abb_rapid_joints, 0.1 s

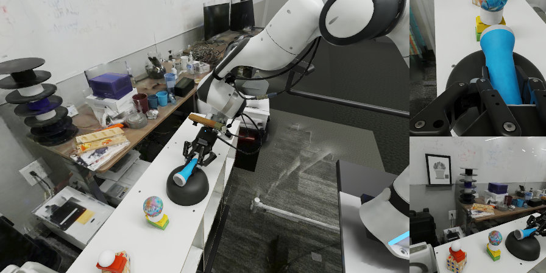R joints -17 47 5 -103 66 115 34, 609 70 90, 10 87 -48, 99 -12 0, 34. Camera 356 477 633, 33 -70 -63, -90 -43 0
MoveAbsJ [-17.3,46.7,5.0,-102.8,65.8,114.8,33.6], vmax, fine, tool0;
g_MoveTo 34.1;

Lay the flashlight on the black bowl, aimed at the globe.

MoveAbsJ [-17.2,47.9,5.0,-101.3,65.8,114.6,33.9], vmax, fine, tool0;
g_MoveTo 49.2;
